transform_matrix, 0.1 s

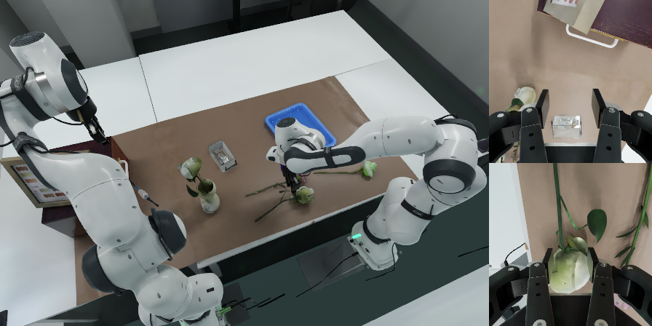R 273 -117 109, -34 -6 -94, 94 -2 -34, 41. L 515 501 465, -1 0 -100, 98 21 -1, 49. Camera -121 250 1150, 48 -18 -86, -35 -94 0
right matrix: 0.003 0.941 -0.338 0.273 0.998 -0.024 -0.061 -0.117 -0.065 -0.337 -0.939 0.109; gripper: 0.041
left matrix: -0.214 0.977 -0.007 0.515 0.977 0.214 -0.002 0.501 0.000 -0.007 -1.000 0.465; gripper: 0.049

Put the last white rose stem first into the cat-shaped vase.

right matrix: 0.030 0.936 -0.352 0.259 1.000 -0.029 0.007 -0.112 -0.004 -0.352 -0.936 0.113
left matrix: -0.214 0.977 -0.007 0.515 0.977 0.214 -0.001 0.501 0.000 -0.007 -1.000 0.465
